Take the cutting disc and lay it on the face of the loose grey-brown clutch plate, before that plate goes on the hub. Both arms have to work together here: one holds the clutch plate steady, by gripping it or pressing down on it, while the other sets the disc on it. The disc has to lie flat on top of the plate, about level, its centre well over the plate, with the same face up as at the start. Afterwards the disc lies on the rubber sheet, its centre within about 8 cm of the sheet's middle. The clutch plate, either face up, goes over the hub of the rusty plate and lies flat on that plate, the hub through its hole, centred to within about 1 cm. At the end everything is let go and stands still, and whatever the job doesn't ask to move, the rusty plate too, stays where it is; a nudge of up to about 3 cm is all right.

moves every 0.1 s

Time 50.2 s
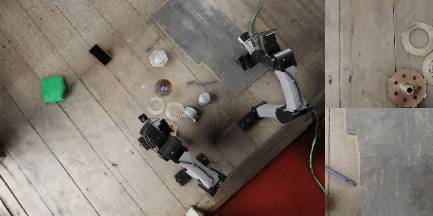C580 R596792364470587538578500563093 L490795277469587538578500563092

R487507498500497500463 L502507508502505501500
R474514496500495500463 L504514517505509502500
R464520495500493501481 L505519524507513503500
R461519497502494501500 L507514530511517505500
R461518501503495502500 L506509533513518508500
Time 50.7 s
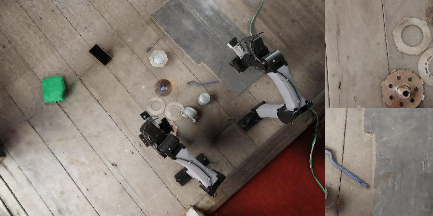C580 R585799360466588532571501571056 L492805281475587542583497556092

R460517502504496502500 L505507534514519508500
R459518503503496502500 L505507535514519508500
R459519503503496502500 L505507535514519508500
R459519503503495502500 L506507535514519508500
R459519502503495502500 L506506535515520508500
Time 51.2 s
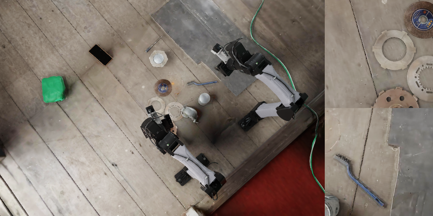C580 R569807358462588529562501578056 L494814291482582554592495539092

R458518502503495502500 L506505536515520508500
R458518501503495503500 L507505536515520508500
R458519501503495503500 L505498528513515507500
R458520500503495502500 L503494519510510506500
R457520500503494502500 L501490513507507505500
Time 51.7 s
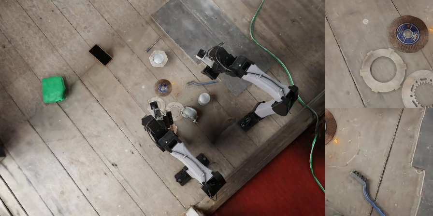C580 R553816356458587525554501584056 L495818299486575565597497525092

R457520500503494502500 L502492509505506503500
R457520500502494502500 L503493507504505502500
R457519500503494503500 L503494506504504502500
R456517499503493503500 L503494506504504502500
R454514499503493504500 L503494506504504502500
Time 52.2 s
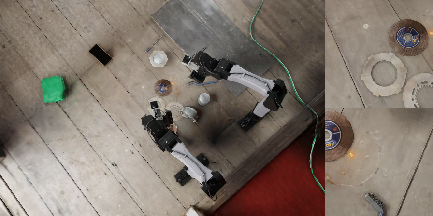C580 R538827354457588520545501589056 L495818300486574566597498524092

R452511499503492505500 L504495505503504501500
R450510500504492505500 L504495505503504501500
R450509499504491506500 L504495505503504501500
R451510498504490505500 L504496505503504501500
R454515498503491505500 L504495505503504501500
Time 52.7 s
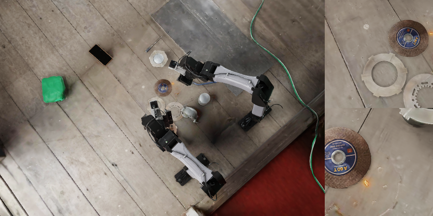C580 R523836352455587518537500593056 L495818300486574566597498523092

R457519497503492505500 L504495505503504501500
R461520496502493505500 L504495505503504501500
R469512497502494505500 L504495505503504501500
R472509499502496505500 L504495505503504501500
R476507500502497505500 L503496504503504501500
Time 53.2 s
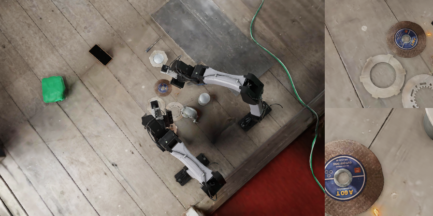C580 R514846351454587516533500594056 L495817301487573567598498522092

R477508500502497505500 L502496503502503501500
R480509499502497504500 L501498502
R482508499501498503500
R484506499501498503500
R486506498501498503500
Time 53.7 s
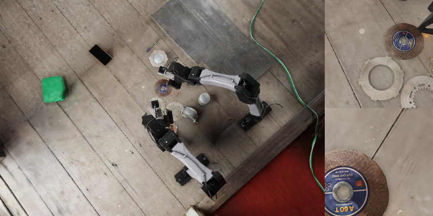C580 R511851351453587516532500595056 L496817301488572568598498520092

R486505499501498503500
R486505498501499503500
R487508498
R489506498
R491503499
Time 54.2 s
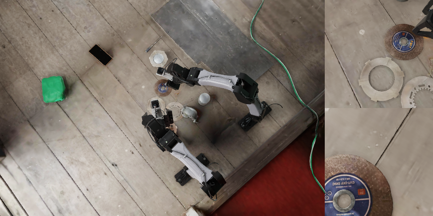C580 R509853351451586516531500595056 L496817301488572568598498520092

R492501500
R492500500
R493500499
R493501499
R493501499
R493501499
R493501499
R493501499
R494500499
R495498501
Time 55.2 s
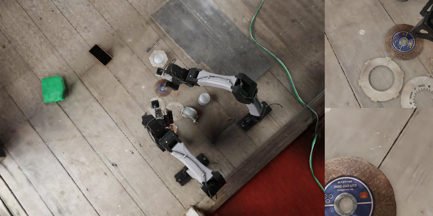C580 R508854350451586516531500595056 L496817301488572568598498520092

R496496502
R496495502
R497496502
R497497502
R497497502
R498497502
R498497502
R498497502
R498497502
R498497501
R498497501
R498497501
R499498501
R499498501
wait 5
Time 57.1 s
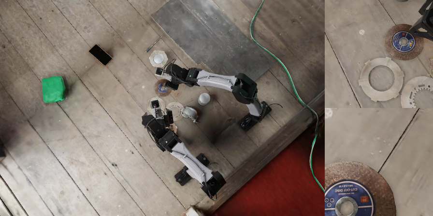C580 R507853350450585516531500595056 L496817301488572568598498520092

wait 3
R499507500
R497513500
R496519499
R496521498
R498517497
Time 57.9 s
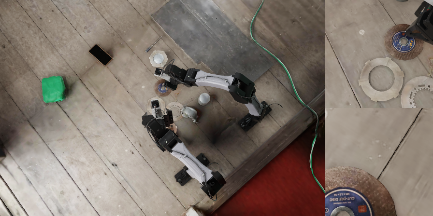C580 R505857351450585516531500595056 L496817301488572568598498520092

R499515496
R500515496
R501517496
R503519496
R504518495
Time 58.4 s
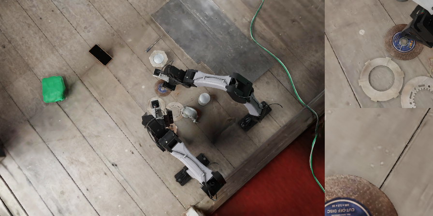C580 R503860351448584517531500595056 L496817301488572568598498520092

R505517495
R506517495
R507519495499499497500
R508518495499499497500
R508517495499499496500
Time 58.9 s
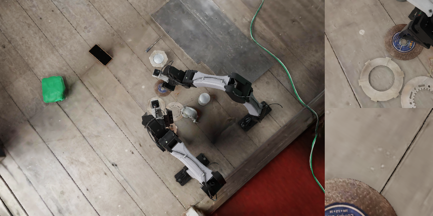C580 R503861351448584517531500595056 L496817301488572568598498520092

R508514495499499496500
R508513495499499497500
R508512495499499497500
R508511495499499497500
R508511495499499497500
R508512495499499497500
R508511495499499497500
R508512495499499497500
R508512496500500497500
R508511496500500497500
R508512495499499497500
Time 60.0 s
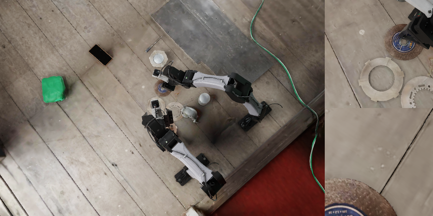C580 R503862351448584517531500595056 L496817301488572568598498520092

R509512495499499497500
R509512495499499497500
R509512495499499497500
R508511495499499497500
R508511496499500497500
R509505495499500497500
R509500495499499497500
R509494495499499497500
R510488494499499497500
R509492495499499497500
R507494496
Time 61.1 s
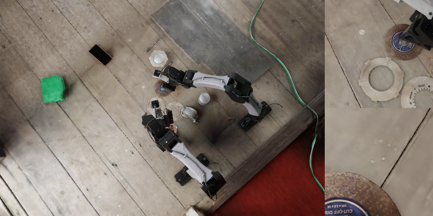C580 R504863351450585516531500595056 L496817301488572568598498520092

R504494497
R504496497
R504497497
R504500497
R504502497
R504501497
R504501497
R504501497
R504501497
R504501497
R504502497
R504502497
R503500497
R502499498
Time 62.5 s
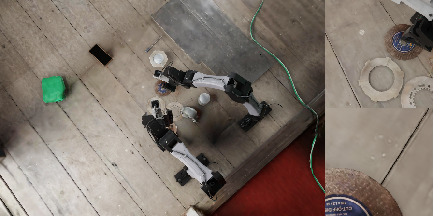C580 R504864351450585516531500595056 L496817301488572568598498520092

R502499498
R502499498
R502498498
R502499498
R502499498
R502499498
R502499498
R502499498
R501498498
R500496499
R499495499
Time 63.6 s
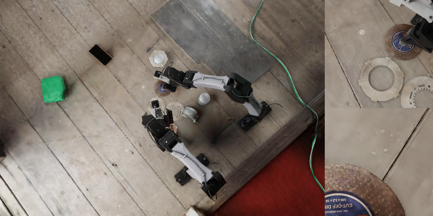C580 R505865350451586516531500595056 L496817301488572568598498520092

R499495500
R500497500
R501499499
hold
R500498500
R501498499
R502497499
R502498499
R502498499
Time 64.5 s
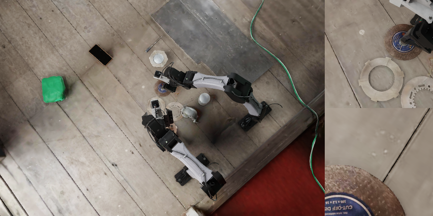C580 R505865350450585516531500595056 L496817301488572568598498520092

R502498499
R502498499
R502498499
R502498499
R502498499
R502498499
R502498499
R502498499
R502498499
R502498499
R501498500
R501498500
R500498500
R500498500
R501498500
R501500500
R502502500
R502502500
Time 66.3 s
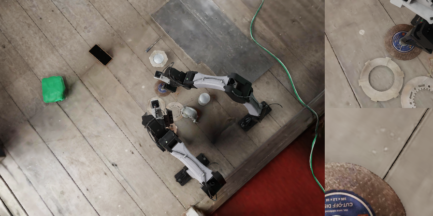C580 R505865350450585516531500595056 L496817301488572568598498520092

R501502500
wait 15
R501503500
R501504500
R501504500
R501504500
R501504500
R501504500
R501503500
R501504500
R501504500
R501503500
R501503500
R501503500
R501503500
R501503500
R501503500
R501503500
R501503500
R501503500
R501503500
R500502500500500500495
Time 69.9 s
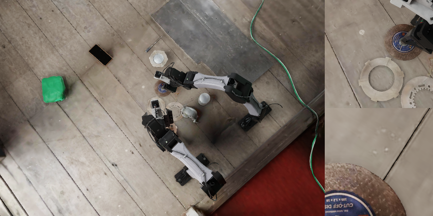C580 R505865350449585516530500595055 L496817301488572568598498520092

R498500501500500500495
R498500501500500500495
R498500501500500500495
R499500502500501500495
R499500502500501500495
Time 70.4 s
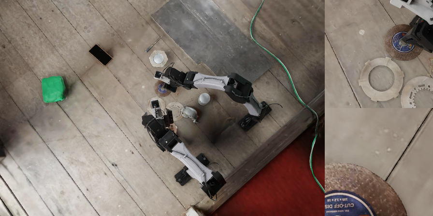C580 R505865349449585515530501595048 L496817301488572568598498520092

R499500502500501500495
R498500502501501500495
R499500502500501500508
hold
hold
